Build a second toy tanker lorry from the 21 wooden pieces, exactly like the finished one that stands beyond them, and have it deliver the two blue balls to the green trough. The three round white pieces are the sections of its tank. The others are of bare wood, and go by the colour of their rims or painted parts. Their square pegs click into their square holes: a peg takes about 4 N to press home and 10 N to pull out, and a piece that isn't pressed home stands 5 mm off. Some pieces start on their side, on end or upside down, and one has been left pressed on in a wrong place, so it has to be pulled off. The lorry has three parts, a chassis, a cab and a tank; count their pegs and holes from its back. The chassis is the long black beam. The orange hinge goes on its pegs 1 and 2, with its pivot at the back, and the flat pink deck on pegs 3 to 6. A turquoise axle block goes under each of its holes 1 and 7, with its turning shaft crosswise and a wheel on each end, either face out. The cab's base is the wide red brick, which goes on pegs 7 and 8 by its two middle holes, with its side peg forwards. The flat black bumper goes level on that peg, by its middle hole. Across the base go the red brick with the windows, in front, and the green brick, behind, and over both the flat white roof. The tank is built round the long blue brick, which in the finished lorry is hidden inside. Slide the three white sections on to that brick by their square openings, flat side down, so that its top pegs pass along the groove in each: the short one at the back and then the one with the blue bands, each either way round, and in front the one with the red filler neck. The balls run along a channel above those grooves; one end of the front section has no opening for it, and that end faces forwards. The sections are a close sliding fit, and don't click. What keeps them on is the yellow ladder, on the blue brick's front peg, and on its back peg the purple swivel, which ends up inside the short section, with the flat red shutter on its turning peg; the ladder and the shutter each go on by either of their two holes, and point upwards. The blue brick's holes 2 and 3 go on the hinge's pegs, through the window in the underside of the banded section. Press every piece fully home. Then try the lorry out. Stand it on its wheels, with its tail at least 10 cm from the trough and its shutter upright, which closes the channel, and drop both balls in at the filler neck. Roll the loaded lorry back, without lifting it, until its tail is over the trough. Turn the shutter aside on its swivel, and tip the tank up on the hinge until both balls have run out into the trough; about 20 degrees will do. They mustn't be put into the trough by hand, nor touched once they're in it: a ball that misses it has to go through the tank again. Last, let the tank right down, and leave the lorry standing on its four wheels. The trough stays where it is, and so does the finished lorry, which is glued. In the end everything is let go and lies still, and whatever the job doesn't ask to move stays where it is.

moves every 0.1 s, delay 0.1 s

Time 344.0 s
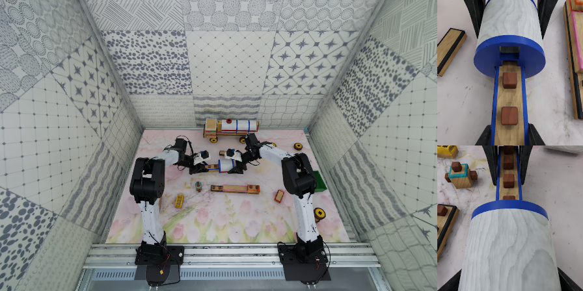C550 R515709382420560494493500600076 L488711381578562509511500401031

R461471484502491516490 L520484498501505489490
R461472483502489515490 L521484497501505489490
R461473482502488513490 L521484498501505489490
R462472481502486515490 L521484498501505489490
R463471481502485517490 L521484498501505489490
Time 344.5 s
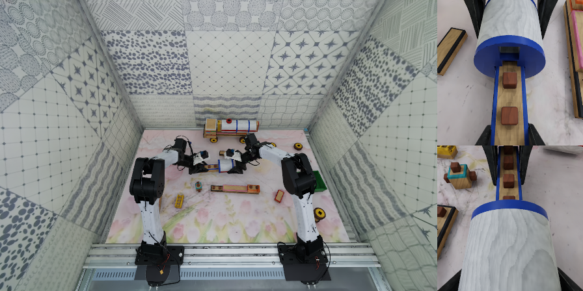C550 R515709382420560494493500600076 L488711381578562509511500401031

R463471482502487519490 L521485498501505489490
R463471483502488521490 L520485498502505490490
R463472483502488521490 L520485498502505490490
R462472482502488521490 L520485498502505490490
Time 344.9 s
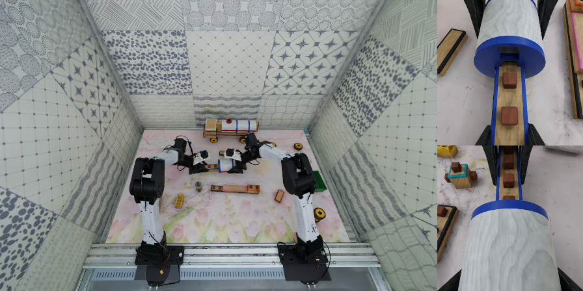C550 R515709382421561494492500600076 L488711381578562509511500401031

R463471482502488521490 L520485498502505490490
R463471482502488521490 L520485498501505490490
R463471482501488520490 L521485497501505489490
R463470482501488520490 L521484497501505489490
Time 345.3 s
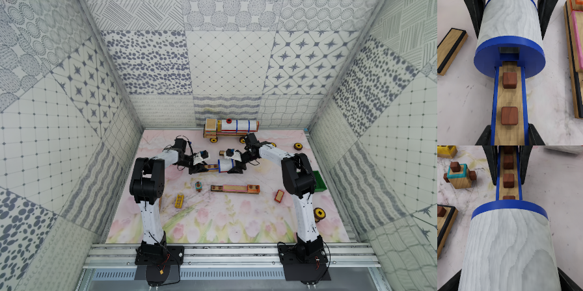C550 R515709382420560494492500600076 L488711381578562509511501401031

R463470482501488520490 L521484497501505489490
R463470482501488520490 L521484497501505489490
R463470482501488520490 L521484497501505489490
R463470482501488520490 L521484497501505489490
R463470482501488520490 L521484497501505489490
R463470482501488520490 L521484497501505489490
R463470482501488520490 L521484497501505489490
R500500500500500500490 L500500500500500500490
hold
R498499499
R498499499
R498499499
R498499499
R498499499
R498499499
R498499499
R499499499500499502490
R501499500500498504490
R503500500500497505490
R504500501500497506490
R504500501500497506490
R503500501501497506490
R502500501501497506490
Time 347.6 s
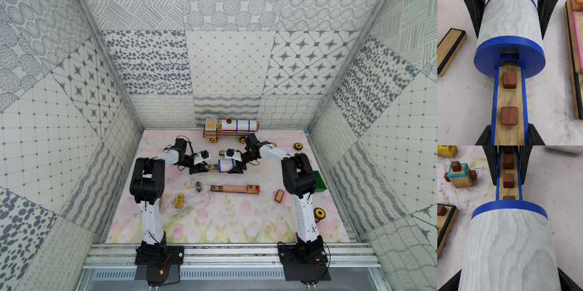C550 R516709382420560494492500600076 L489711381578562509511500401031

R502500501501497506490
R502500501500497506490
R502500501500497506490
R502500501500497506490
R501500501500498505490
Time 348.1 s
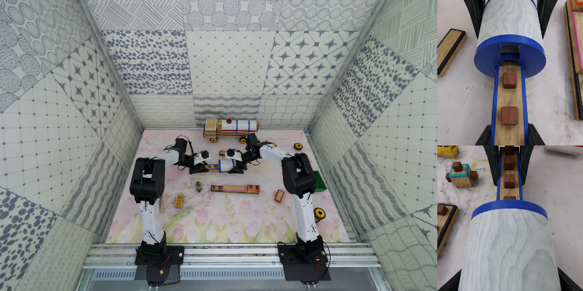C550 R516709382419559493491500600076 L489711381578562509511500401031

R501500501501499503490
R501499502 L497500501
R501500502 L497500501
R501500501 L497500500
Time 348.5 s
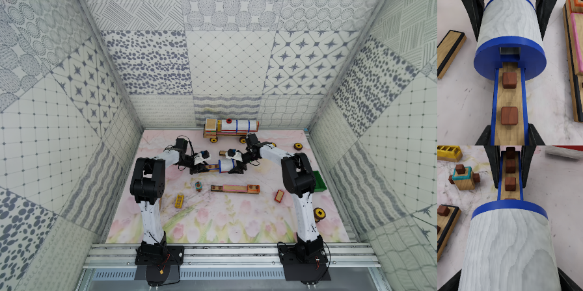C550 R516709382418556492490500600076 L489711381578562509511500401031

L497500500
L497500500
L498500500
hold
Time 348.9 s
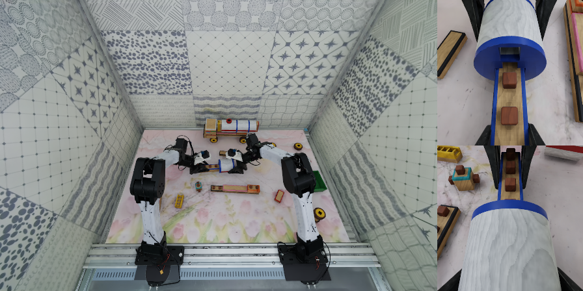C550 R516709383417556492490499599076 L489711381578562509511501401031

hold
hold
hold
hold
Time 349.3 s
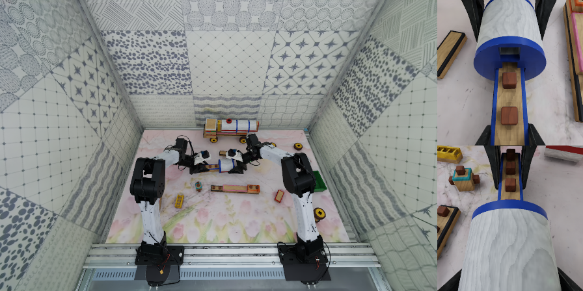C550 R516709382417555492490499599076 L489711381578562509511501401031

R495499499501501498490 L501499499
R488498499503502498490 L502499499500501499490
R483499498503502497490 L502499499
R480498498503501496490 L502498500
R483496499502501495490 L504497501
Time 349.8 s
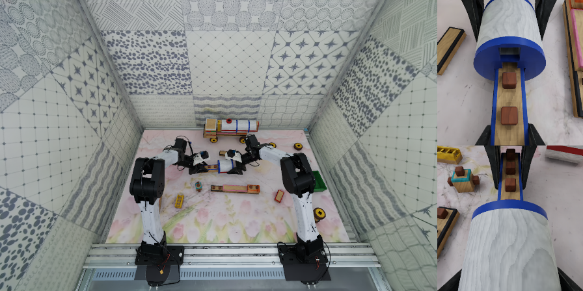C550 R514710382416554493490498599076 L488711380577563509511500401031

R482495498502500496490 L506497501
R480494498502499497490 L508496501
R479494498502499498490 L508496502
R478494498 L507497502
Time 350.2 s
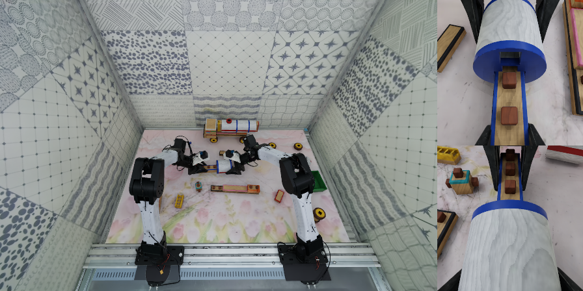C550 R512710382417555493490498599076 L487711380578563508511499401031

R477495498501500499490 L506497501
R475495498 L506498501
R475495498 L505498501
R479496498 L503498501
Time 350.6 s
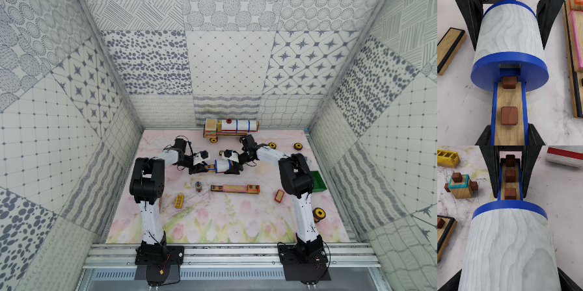C550 R510709382417555493490498600076 L488711380578562509511500401031

R482497499 L502499501
R484498499
R485498499
R485498499
R485498499
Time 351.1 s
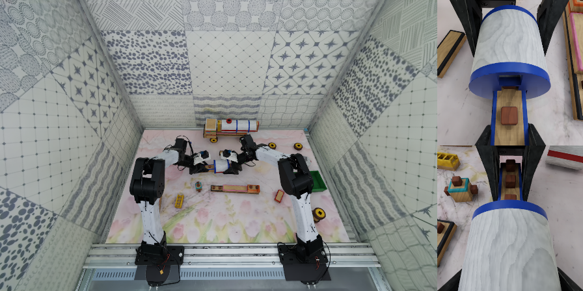C550 R509709382417555493490498600076 L489711381578562509510501401031

R487499499
R491501499
R496502499 L499502499
R499502499 L499502499
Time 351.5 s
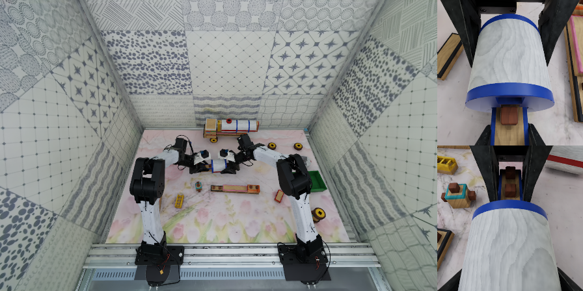C550 R505708381417555494490497600076 L489710381579561509510501401031

R500502500 L499502499
R501502500 L499502499
R501502500 L499502499
R501502500 L499502499
R501502500 L499502499
R501502500 L499502499
R501502500 L499502499
R501502500 L499502499
R501502500 L499502499
R501501500 L499501499
R502500501501500500490 L499500499
R502500501501500500514
R502500501501500500512
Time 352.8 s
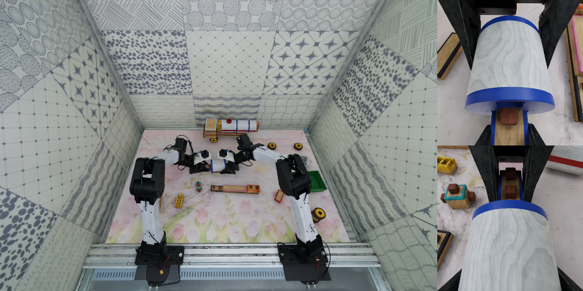C550 R505708381417555493490497599076 L489710381579561509510501401031

R502500501501500500512
R509504504497504498500 L496500502
R515506508496506496500 L493500505
R516506509495507496500 L494499504
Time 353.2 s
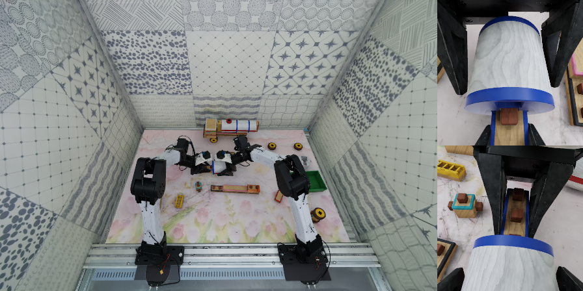C550 R501706379415553490484492598087 L491710379579561506508500400031

R513506506496506496500 L495499504
R508506503496504497500 L496499503
R505506500497503497500 L498499502
R503505498498502497500
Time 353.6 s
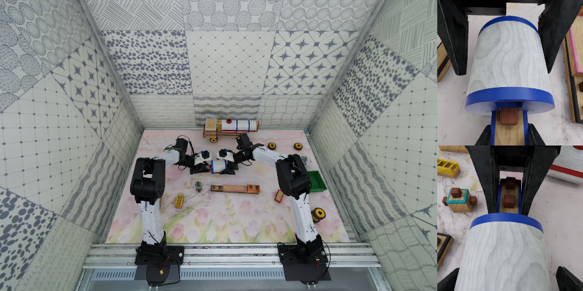C550 R504707381416554493488495599087 L490710380579561507509500400031

R502504498
R501503498
R500500498
R499499498
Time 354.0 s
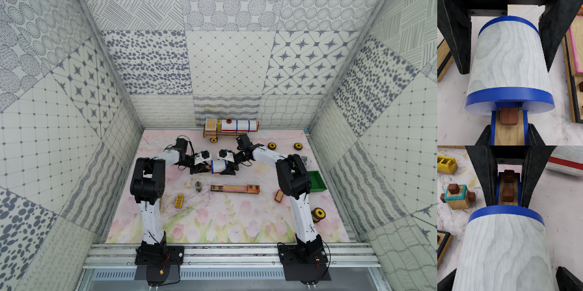C550 R505708381417555493490496599087 L490710380579561507509500400031

R499499498
R499498499
R499497500
R499496500
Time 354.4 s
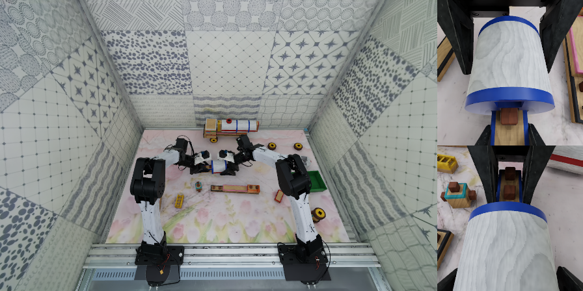C550 R505709381417556493490497599087 L490710380579561508509500400031

R499497500
R499497500
R499497501
R504488501502500502500
R509480501503501502500
R515467501504502503500
R520457503506504504500
R527455504506504503500
R531459502504502503500
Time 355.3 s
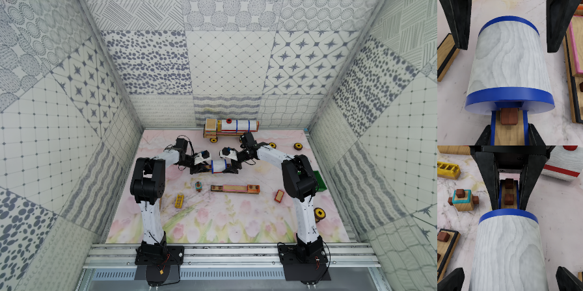C550 R509700381416554498493493599087 L490710380579561508509500400031

R523474501
R528486498
R533491497
R541488497
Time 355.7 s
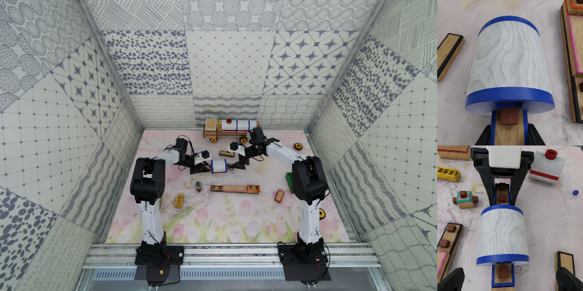C550 R518692383416554502496491600087 L490710380579561508509500400031

R533486498501498502500
R532484497502501502500
R532485496501504502500
R526488495500504502500
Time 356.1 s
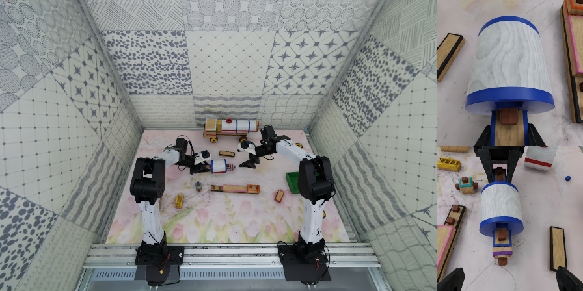C550 R531691384417555504499492600087 L490710380579561508509500400031

R531492499498510502500
R534496501497516501500
R540498501496521500500
R543496508497525499500
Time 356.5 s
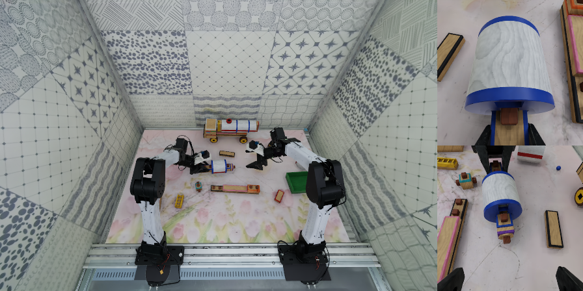C550 R543690381418556513513496599087 L490710380579561508510500400031

R545495513498527498500
R545498514497527497500
R546501513497528497500
R547502513497528497500
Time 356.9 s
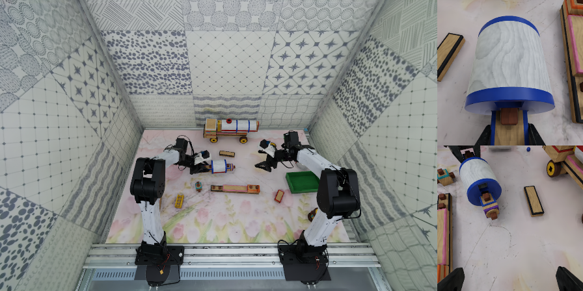C550 R557689383426559532539500592087 L490710380579561508510500400031

R548503512497528497500
R549502514497528497500
R549502514497528496500
R550503513497529496500
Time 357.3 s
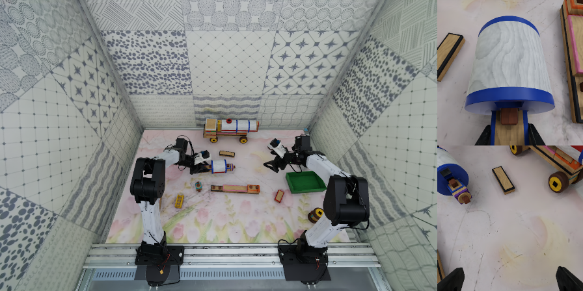C550 R571691385439564547563503578087 L490710380579561508510500400031

R550504511497529496500
R551504511497529496500
R551504511497529496500
R551505512497529496500
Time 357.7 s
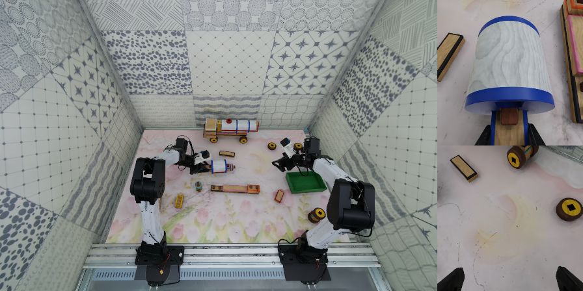C550 R586693387456569558582504557087 L490710380579561508510500400031

R551505511497529496500 L503498499500500499490
R551505510497529496500 L506495497
R551506510497529496500 L508493496499499499490
R551508509497529496500 L510490494499498498490
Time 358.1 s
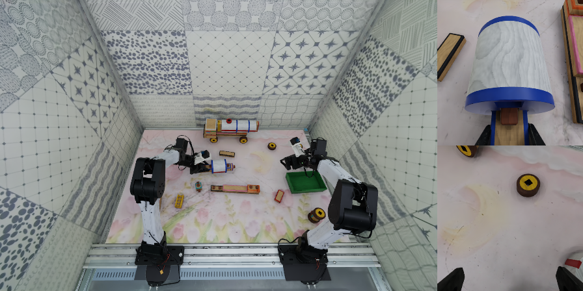C550 R598695388473573563593503536087 L490710381579561508510500401031

R551510510498525496500 L511489492
R553513511499521496500 L512490491
R543512511499514497500 L510493492
R540512514501509497500 L509495493499499499490
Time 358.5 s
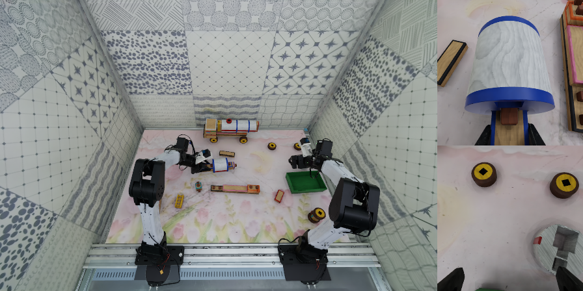C550 R613699389491577563599502512087 L492707380579560510512500401031

R535508517503504497500 L507497493
R534507518504502497500 L507497493
R530506516504500497500 L507496495
R523504516504498498500 L506496495
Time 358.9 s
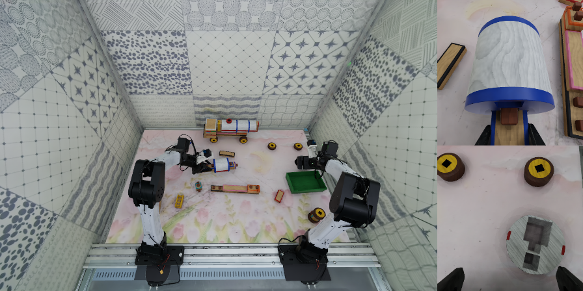C550 R622704390495578562600502506087 L494706379579560510513499401031

R516500515505497498500 L505497495
R511501516505497498500 L504498495
R508503515505497498500 L504499495
R508505515504498498500 L504499495
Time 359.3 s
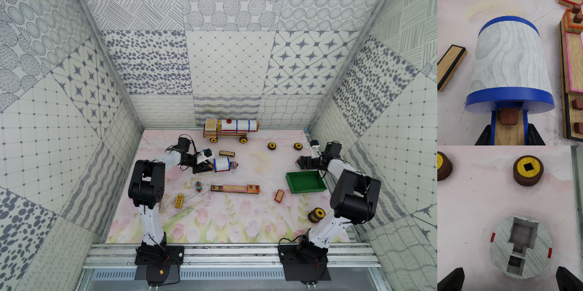C550 R625705391495578563600501506087 L494706379580560510514499401031

R509506515504498498500 L504499496
R510506514504499498500 L502499498
R510505515504499498500
R509503514504499498500
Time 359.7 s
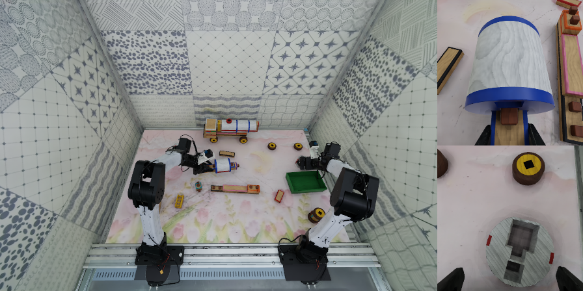C550 R626707392495578563600501507087 L495705378580560510513499401031

R508500513504498498500
R508498512504498498500
R508497512504498498500
R507498511504499498500
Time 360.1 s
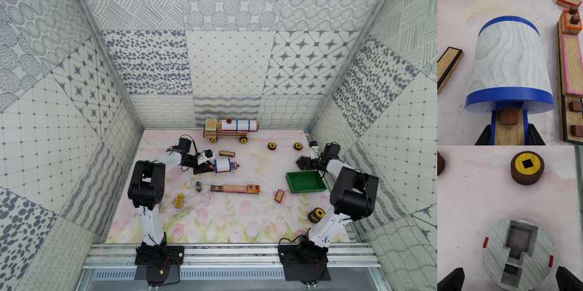C550 R626708393495578563600501507087 L495705378580560510513499401031

R506499511504499498500
R505499509503499499500
R504498506
R502498504
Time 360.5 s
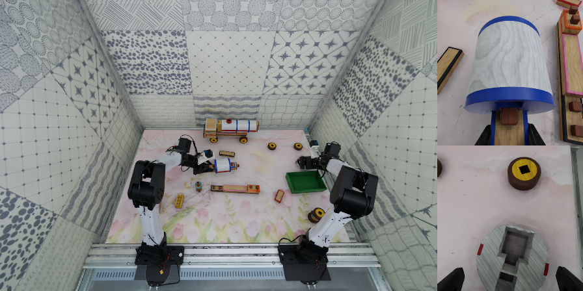C550 R628708395495576565600500508087 L495705378580560510513499401031

hold
hold
hold
hold
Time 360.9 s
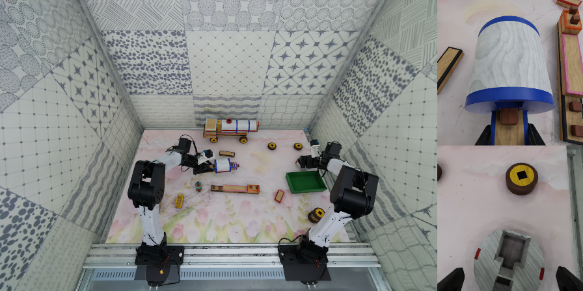C550 R628708396495575566600499508087 L495705378580560510513499401031

hold
R499501499
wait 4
R498508500499501500500
R497515500498501500500
R498520502
R499521503
R499519503
R499515503
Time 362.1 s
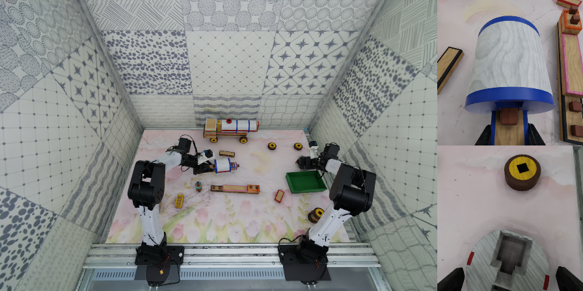C550 R628712396494576565600500508087 L495705378580560510513499401031

R499512502
R499512501
R499512501
R499514501
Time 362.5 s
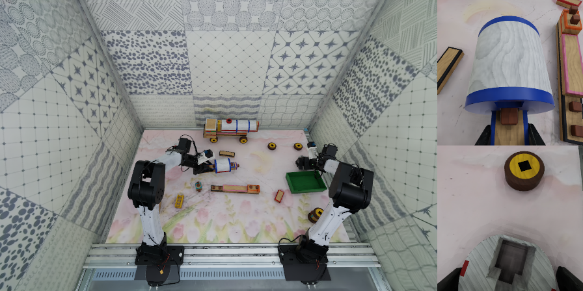C550 R628715398494576565600500509087 L495705378580560510513499401031

R499514500
R499510499
R499506498
R499504498
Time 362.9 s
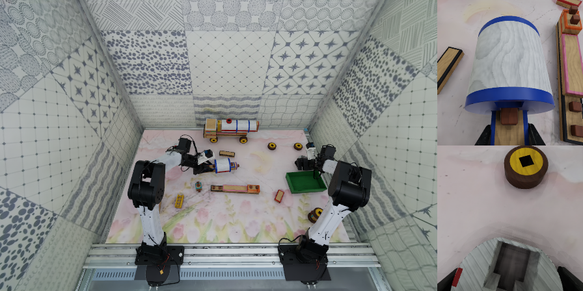C550 R628718399494576565600500509087 L495705378580560510513499401031

R499505497
R499505497
R499505497
R500503497
